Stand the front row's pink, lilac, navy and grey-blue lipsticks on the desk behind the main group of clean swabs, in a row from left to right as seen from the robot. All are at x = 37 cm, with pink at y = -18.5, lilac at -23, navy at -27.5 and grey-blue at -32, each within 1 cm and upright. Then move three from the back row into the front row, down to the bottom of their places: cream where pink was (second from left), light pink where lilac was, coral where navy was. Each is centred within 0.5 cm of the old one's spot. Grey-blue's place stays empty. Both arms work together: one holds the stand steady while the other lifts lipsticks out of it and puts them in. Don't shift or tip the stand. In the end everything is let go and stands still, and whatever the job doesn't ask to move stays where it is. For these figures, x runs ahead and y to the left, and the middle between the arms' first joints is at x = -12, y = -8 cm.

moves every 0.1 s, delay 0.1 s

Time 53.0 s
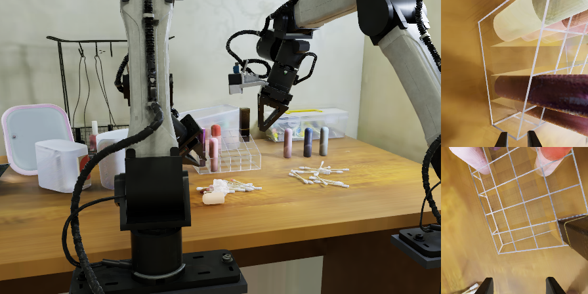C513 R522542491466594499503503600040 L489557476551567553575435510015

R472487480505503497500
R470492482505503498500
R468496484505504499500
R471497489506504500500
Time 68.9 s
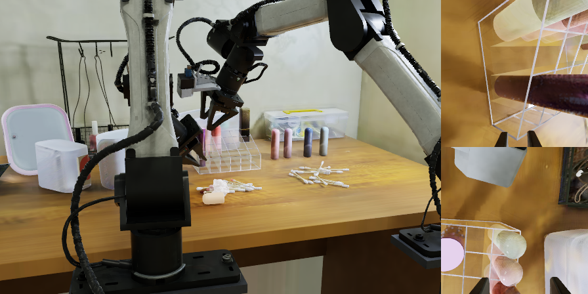C513 R491540498454586522467461586046 L489557476551567553575435509015

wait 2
R501502499
R500505499499500499500
R500508500
R500511500498500498500
R500511500498500498500
R500514500497500498500
R501517498497500497500
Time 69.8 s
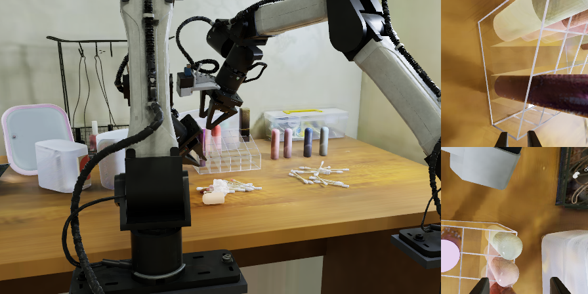C513 R491540499453586522467460586046 L489557476551567553575435509015

R501517498496500497500
R502517498496500497500
R502516498497500497500
R503515497497500497500
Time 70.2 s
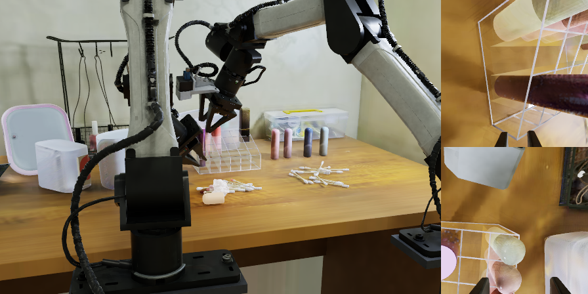C513 R490542499454586521467462586046 L489557476551567553575435509015

R503513497497500497500
R503513497497500497500
R503513497497500497500
R503513497497500497500
R503512497497500497500
R503511498497500497500
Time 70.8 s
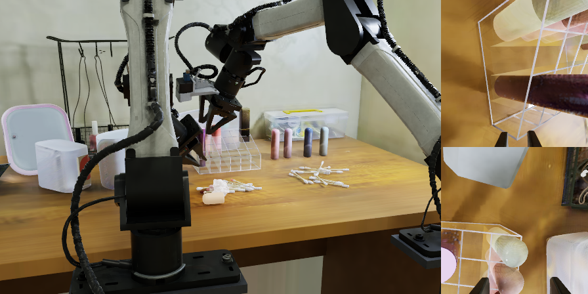C513 R490543499454587520467462586046 L489557476551567553575435509015

R502506498
R501501499
R501498499
R500498500
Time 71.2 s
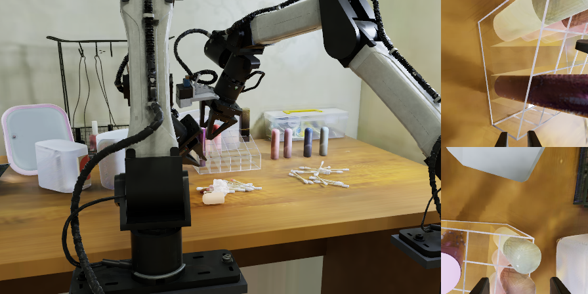C513 R491546498456588518466465587046 L489557476551567553575435509015

R500498500
R500498500
R500498501
R500498501
R500498501
R500498501
R500498501
R500499500501500500495
R500501500500500500495
R500501500500500500490
R500501500500500500490
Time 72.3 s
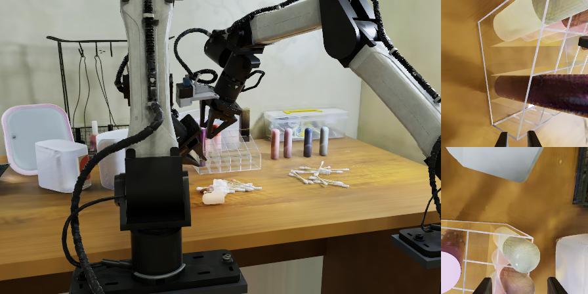C513 R491546498456588518466465587040 L489557476551567553575435509015

R500501500500500500490
R500501500500500500490
R500501500500500500490
R500501500500500500490
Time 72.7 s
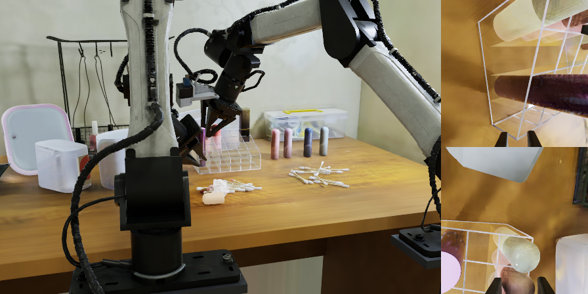C513 R491546498456588518466465587026 L489557476551567553575435509015

R500501501501500500490
R500501501501500500495
R501499499500500500495
R501497498500500501495
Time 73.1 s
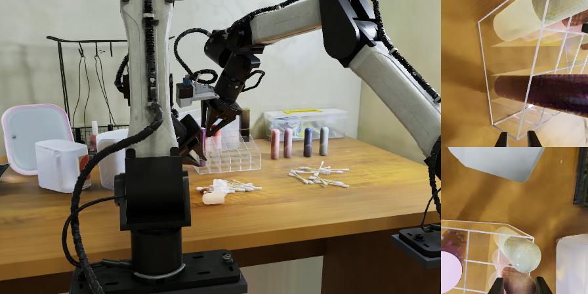C513 R491546498456588518466466587024 L489557476551567553575435509015

R501492498501500501505
R501488497
R502481497502500502500
R502473496503500503500
R503464496504500504500
R503454496505500505500
R503445495507500507500
R504441494507500507500
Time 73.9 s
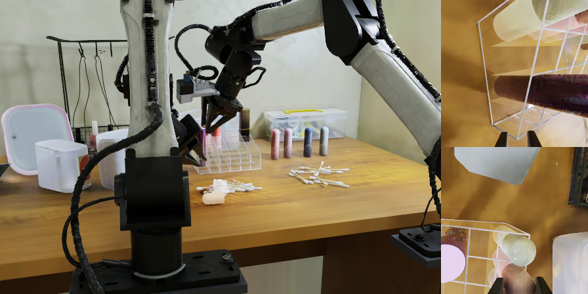C513 R491542498455587519466464587024 L489557476551567553575435509015

R504451495506500506500
R503464496504500504500
R502477496502500503500
R502482496
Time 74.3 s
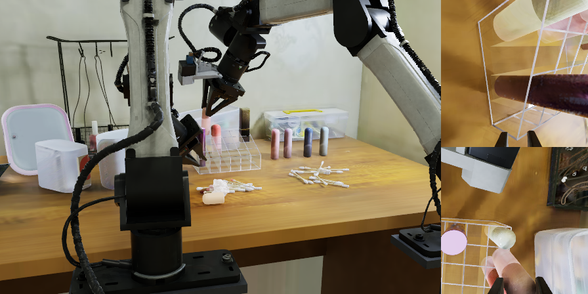C513 R491533498452585523468459585024 L489557476551567553575435509015

R502481497
R502481497
R502482497
R501483497502500502500
R500488498
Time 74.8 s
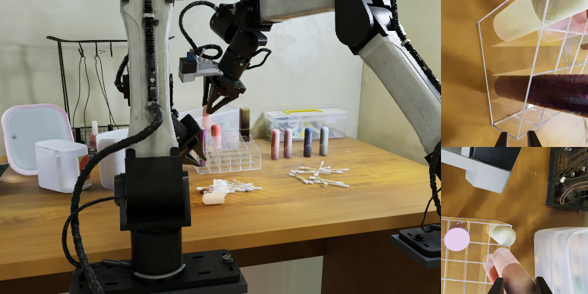C513 R492530497451584523468458585024 L489557476551567553575435509015

R500497499
R500504500
R500506500
R499505500
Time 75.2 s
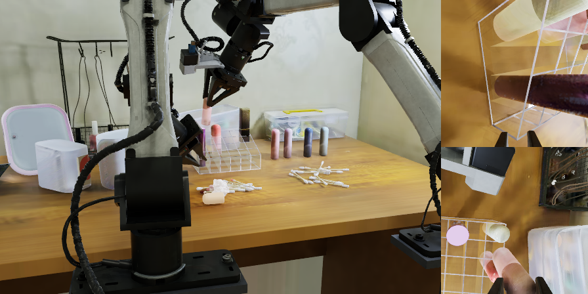C513 R492527497450583525468456584024 L489557476551567553575435509015

R499505500
R499505500
R499505500
R499505500
R499505500
R499505500
R501501496499508499500
R503498492498516498500
R505495489498524497500
R506483489502528498500
R509474492504531500500
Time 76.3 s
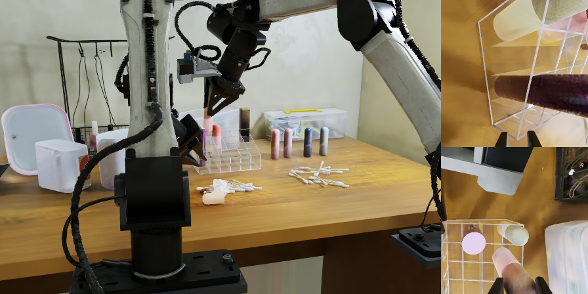C513 R492532493457587524476463590024 L489557476551567553575435509015

R511472496505533501500
R512476500504534502500
R513483500504534502500
R515488498503534502500
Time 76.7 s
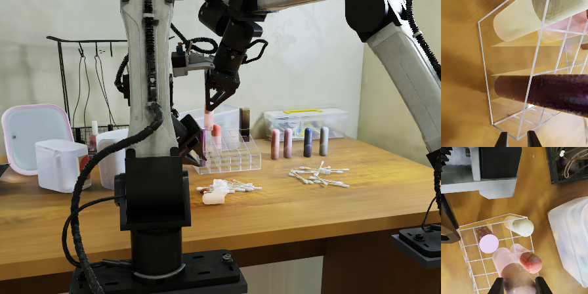C513 R493529489466588534499464593024 L489557476551567553575435509015

R515488497503535502500
R515485497504535503500
R516484496504535503500
R518484495503535502500
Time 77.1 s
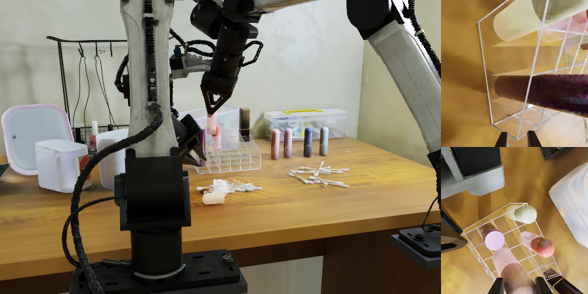C513 R495530486477588541525465590024 L489557476551567553575435509015

R519485494503535502500
R519485494503534502500
R518484495504534502500
R516484497505534502500
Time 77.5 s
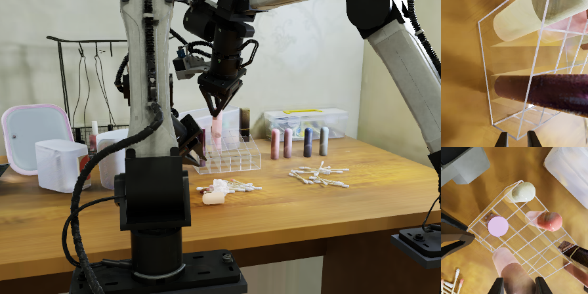C513 R498530482489589543550468580024 L489557476551567553575435509015

R515486498505534501500
R515494498504534500500
R516505499502533498500
R516520501501530495500
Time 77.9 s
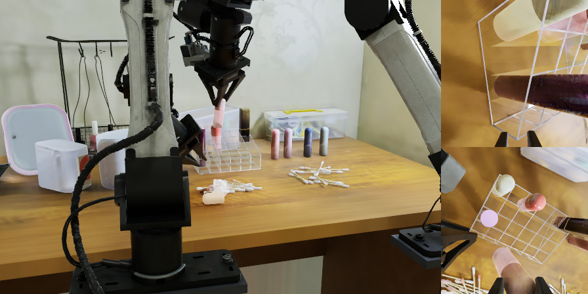C513 R499525480496589546572470562024 L489557476551567553575435509015

R516527504501526494500
R514525505502522494500
R511515506504516495500
R508511507504511495500
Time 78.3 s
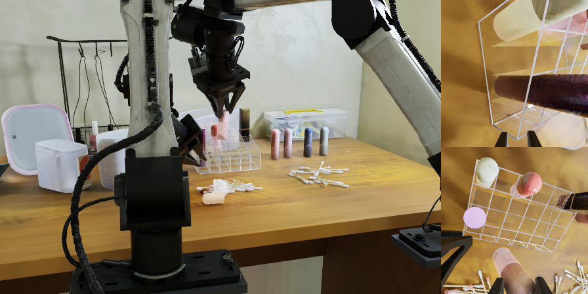C513 R502532479507590543584472546024 L489557476551567553575435509015

R506509509505508495500
R505510509504506494500
R506510509504505494500
R506510509504504493500
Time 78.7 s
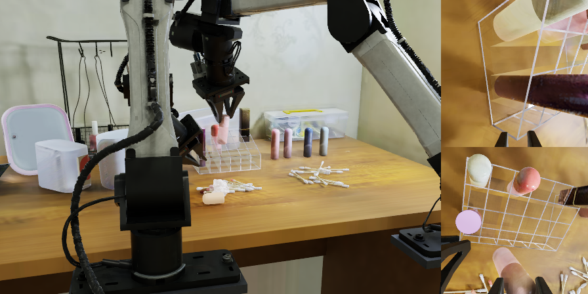C513 R502534480509590542586472542024 L489557476551567553575435509015

R506509510503504493500
R506511511503504493500
R507510510503504493500
R509508508503503493500
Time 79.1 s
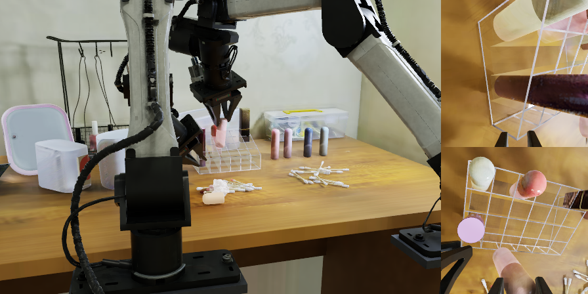C513 R500536481510590542586471542024 L489557476551567553575435509015

R509505507504503494500
R508503507504503494500
R508503507504503494500
R509503508504503494500
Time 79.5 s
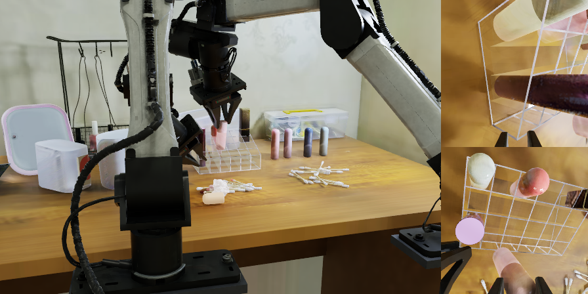C513 R501537481511590541586471541024 L489557476551567553575435509015

R508503507503503495500
R506502505503502496500
R504500503502501497500
R502499501
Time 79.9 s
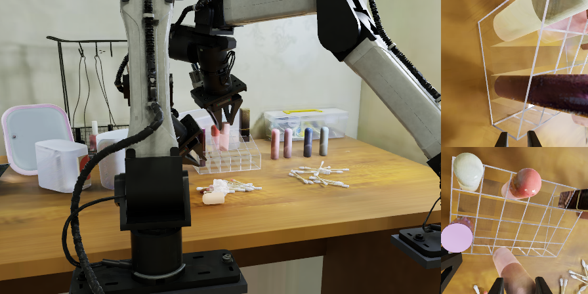C513 R502538482515589543586466539024 L489557476551567553575435509015

hold
hold
hold
hold
